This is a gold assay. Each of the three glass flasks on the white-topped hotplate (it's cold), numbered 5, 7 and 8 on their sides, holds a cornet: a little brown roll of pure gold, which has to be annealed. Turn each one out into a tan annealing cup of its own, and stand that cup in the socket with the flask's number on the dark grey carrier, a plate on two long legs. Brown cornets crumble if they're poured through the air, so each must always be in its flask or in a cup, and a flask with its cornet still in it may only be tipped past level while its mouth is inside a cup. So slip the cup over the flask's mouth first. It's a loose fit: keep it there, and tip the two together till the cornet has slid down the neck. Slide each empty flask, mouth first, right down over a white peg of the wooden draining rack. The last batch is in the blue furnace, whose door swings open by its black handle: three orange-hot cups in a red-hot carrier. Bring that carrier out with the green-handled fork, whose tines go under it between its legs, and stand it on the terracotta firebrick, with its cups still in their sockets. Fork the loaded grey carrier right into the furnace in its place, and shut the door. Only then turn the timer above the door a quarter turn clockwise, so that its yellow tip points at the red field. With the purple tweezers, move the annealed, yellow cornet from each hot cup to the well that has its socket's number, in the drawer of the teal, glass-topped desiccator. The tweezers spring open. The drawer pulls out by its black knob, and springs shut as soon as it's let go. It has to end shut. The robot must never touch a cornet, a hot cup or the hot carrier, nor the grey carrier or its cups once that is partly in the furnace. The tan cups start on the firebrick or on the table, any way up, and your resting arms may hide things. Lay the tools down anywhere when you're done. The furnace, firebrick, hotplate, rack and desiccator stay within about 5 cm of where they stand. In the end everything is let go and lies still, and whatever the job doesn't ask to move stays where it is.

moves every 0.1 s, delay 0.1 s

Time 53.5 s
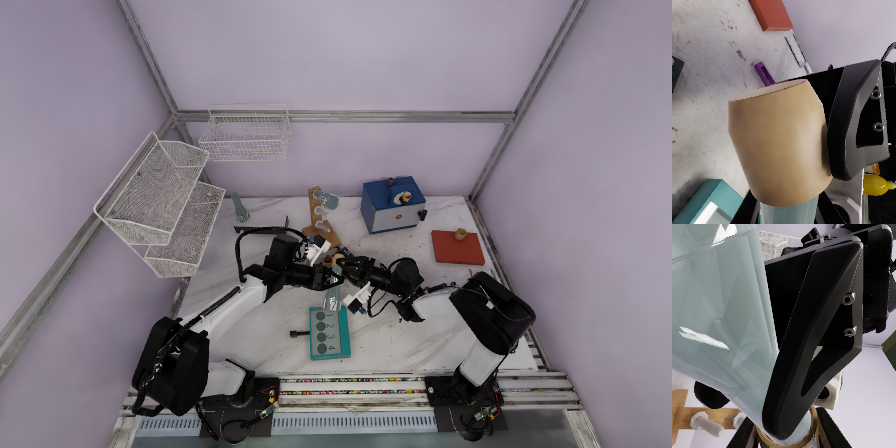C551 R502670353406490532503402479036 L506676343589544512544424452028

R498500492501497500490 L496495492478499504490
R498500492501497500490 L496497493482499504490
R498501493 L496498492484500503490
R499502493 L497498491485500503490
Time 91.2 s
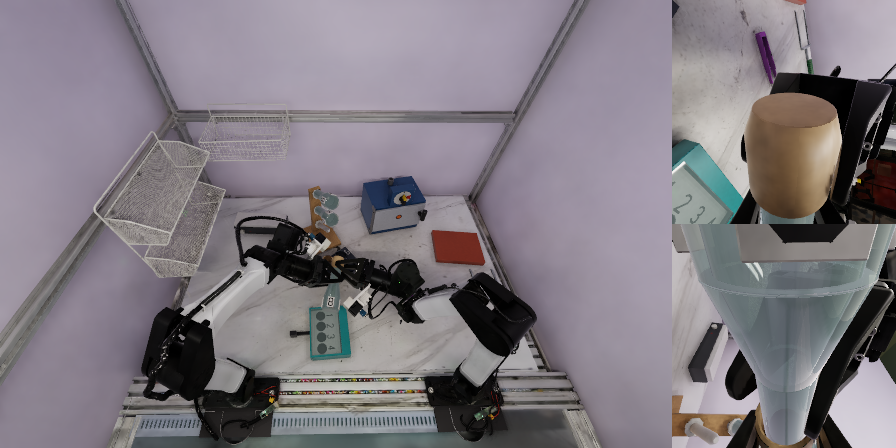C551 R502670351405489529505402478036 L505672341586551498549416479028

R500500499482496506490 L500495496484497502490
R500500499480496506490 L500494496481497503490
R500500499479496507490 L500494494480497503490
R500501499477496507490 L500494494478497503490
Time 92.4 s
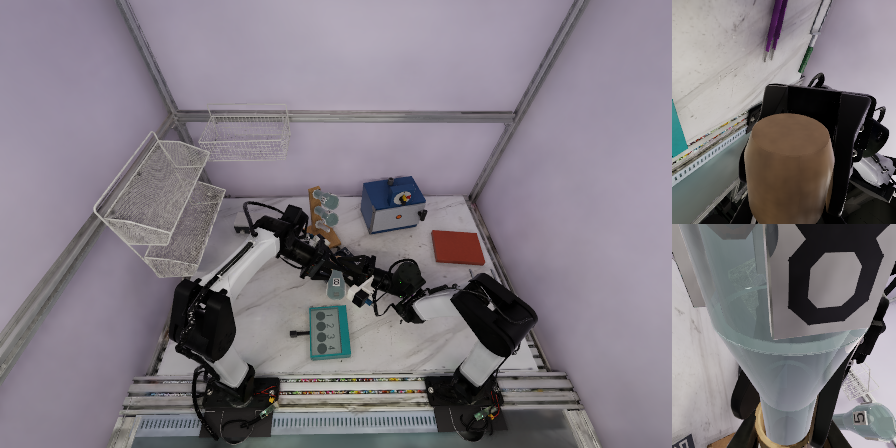C551 R502667350405487529522409535036 L507665343584549477554422532028

R500502502473497504490 L499492495474497500490
R500503502474497503490 L499492496476497500490
R499503502475498503490 L499492496476496500490
R499503502477498502490 L499492497478497500490
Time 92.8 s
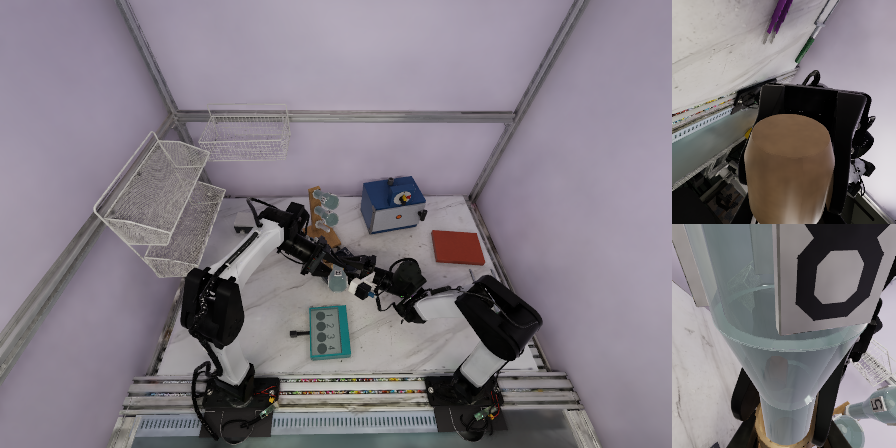C551 R502666350405489530526419553036 L507663343585544470553432550028

R499503502478498502490 L498492497480497500490
R499503503481499501490 L498494497483497499490
R498503502484498500490 L498494497486497499490
R498504502488499500490 L498495497490498499490
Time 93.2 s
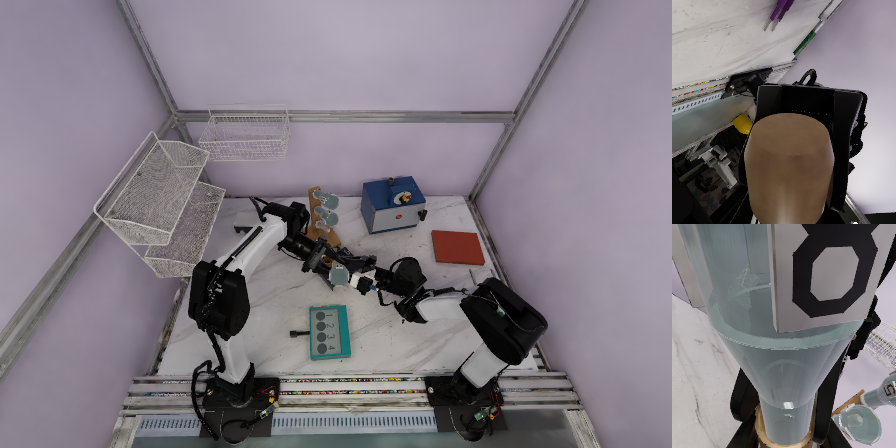C551 R502666350405492531527429565036 L508662344585539466552439560028

R498504503491499499490 L498496497492498500490
R498504502493499499490 L498497496493499499490
R498504502494499499490 L498497496494499499490
R498504502495499499490 L498497496494499499490
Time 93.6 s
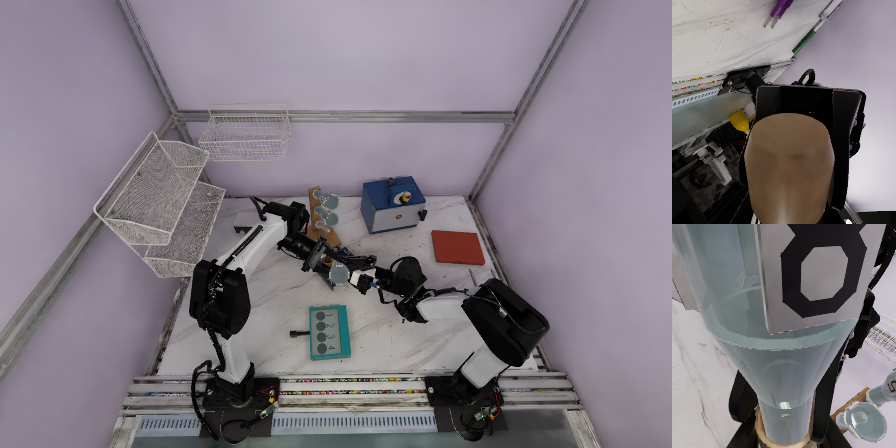C551 R502666350405492531528432568036 L508662344585539465552441562028

R498504502496499499490 L498497496495499500490
R499504501497499499490 L499498497496500500490
R499503501 L499499497
R500502500
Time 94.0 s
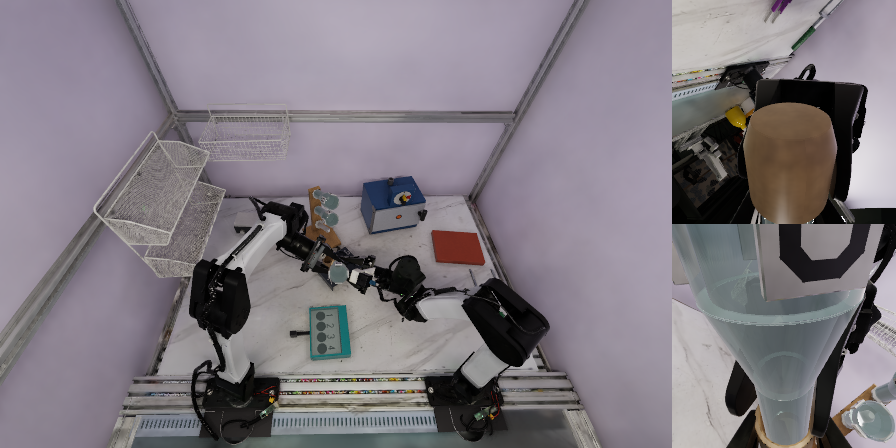C551 R502666350405494530526435571036 L507661343586536464551444565028

hold
hold
hold
hold
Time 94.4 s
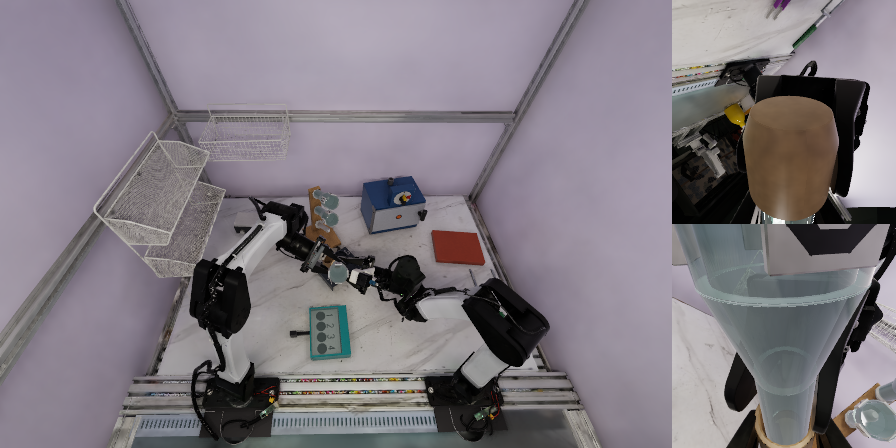C551 R502667350405495529526436572036 L507661343586536464551445566028

R500501501 L500500500
R500502502 L500499499
R500505505 L501496496
R499508507 L500492494
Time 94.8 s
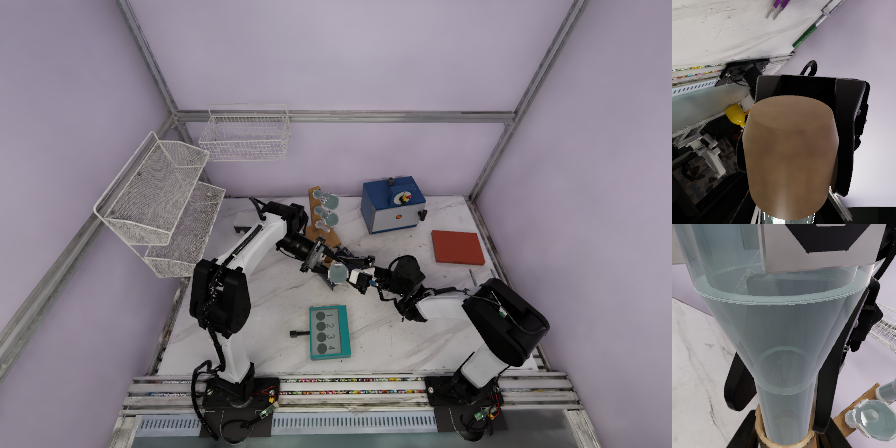C551 R502667350405495529526436572036 L507661343586536464551444566028

R500510509 L500489491
R501510510 L500486489
R505512511498501501490 L501486492502498499490
R509513514495501501490 L501486495503497498490
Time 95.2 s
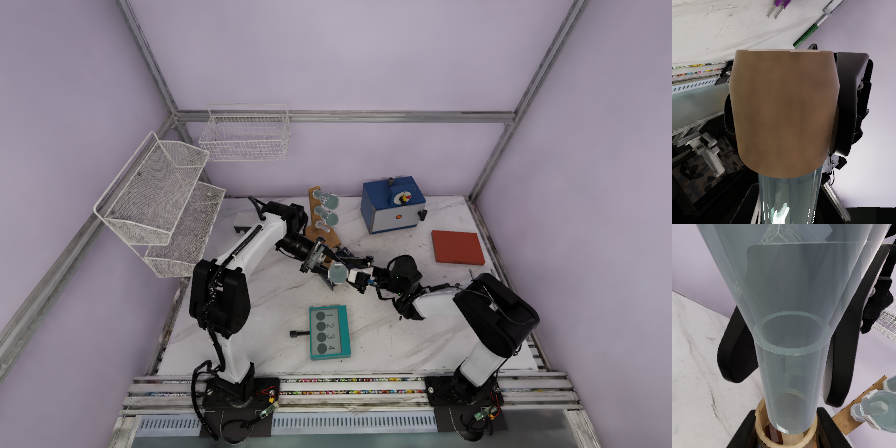C551 R502672352405497530525437574036 L507660342586536464551445566028

R517515518490502502490 L501491505504495498490
R523519521486502502490 L501498513504493498490
R523523522481502501490 L501503520505491497490
R520525522477502501490 L500505524506490497490
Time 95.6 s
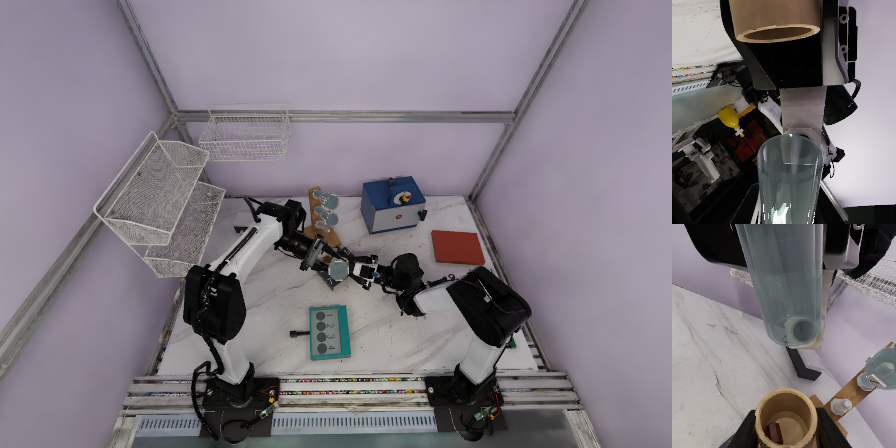C551 R506678358405502532526445579036 L507658344588535468547443567028

R513525522474501500490 L501503527508489496490
R508525525470501500490 L502502529509488495490
R506527526468502499490 L502504532510487494490
R505530526466502498490 L503505536512486494490
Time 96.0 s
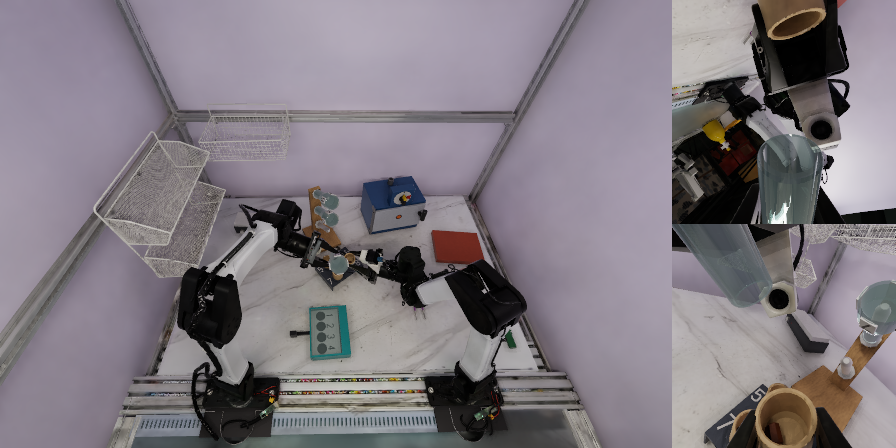C551 R511684366407509534529464589036 L506662351591535478539441571028

R505536519470502498490 L503506540514484494490
R504540514475501498490 L503506543515483494490
R503538505483500499490 L502506546517481494490
R502531501490500499490 L502504550518480494490
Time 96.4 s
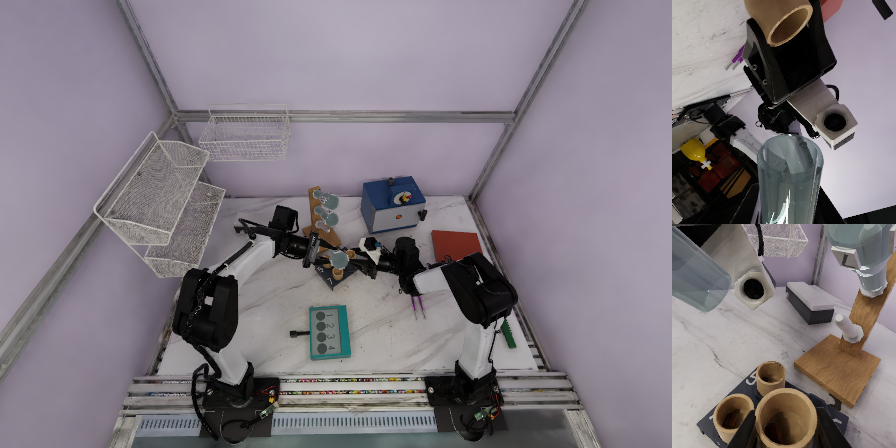C551 R512694374408521533532492594036 L506670360595530493525438574028

R501516500496500500490 L502503552519479494490
R501504501 L502504553519478494490
L501509554518477494490
L500509553517476494490
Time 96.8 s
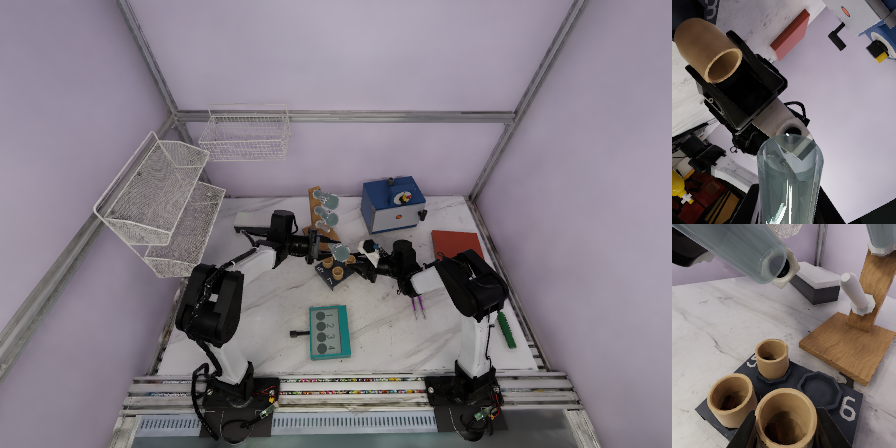C551 R513700374409525532533499595036 L506674370596526508513431571028

L499502548517478495490
L498495541517480495490
L498487529515485496490
L498485520513489496490
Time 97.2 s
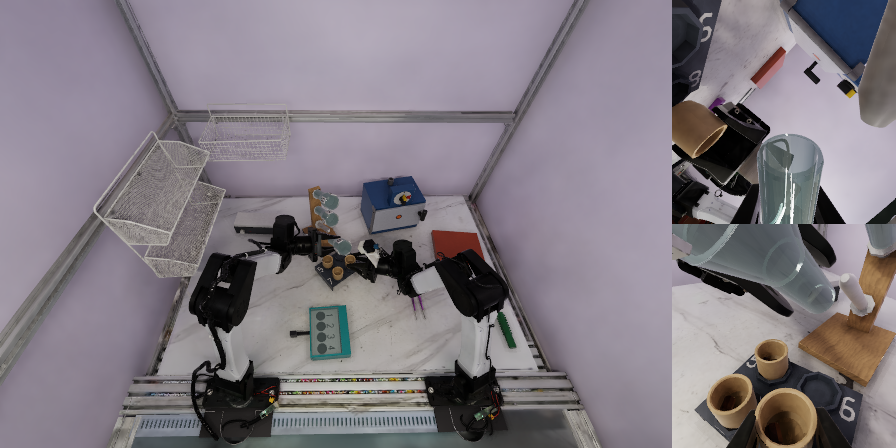C551 R513700374409525532533499595036 L506682381594523524501427568028

L499486514511491497490
L499488511510492498490
L498491510508493498490
L499492509508493499490
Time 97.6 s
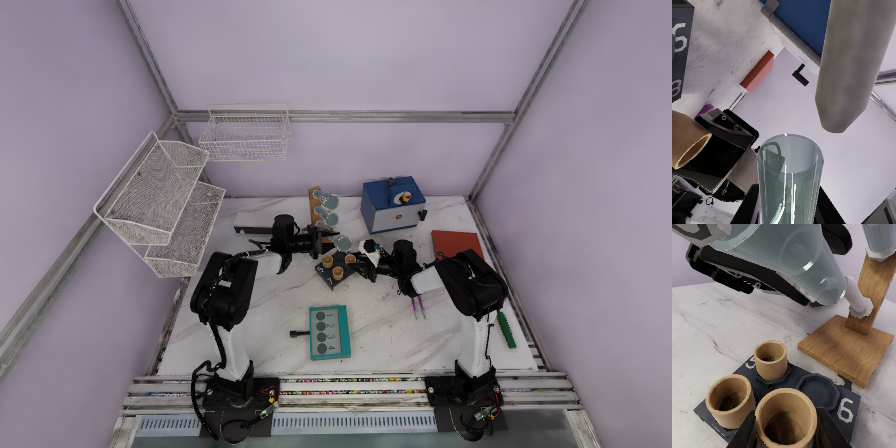C551 R513699374408524532532498595036 L505681384593520529496424565028

L499491508507494499490
L500490507507495499490
L500490506507497499490
L501490503506499499490
